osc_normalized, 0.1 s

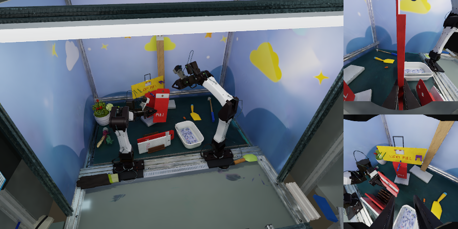R 319 -57 402, 59 60 -54, 67 -74 -9, 40. L 304 91 216, 9 -99 -6, -99 -9 10, 9. Camera -795 143 1051, 77 -12 -62, -15 -99 0

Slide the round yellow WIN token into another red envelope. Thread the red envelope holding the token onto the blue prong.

[0.024, 0.007, 0.006, 0.003, -0.012, 0.078, 0.20, 0.042, -0.050, -0.057, 0.011, -0.037, -0.026, 1.00]
